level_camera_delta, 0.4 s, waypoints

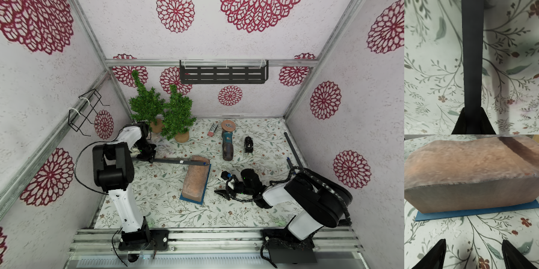R 84 756 281, -84 48 26, 33 6 94, 69. L -285 740 418, 8 99 -8, 25 6 97, 14. Camera 795, 0 77 63, 100 0 0

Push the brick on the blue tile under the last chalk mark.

R464485504508492508501 L505490509504498496486
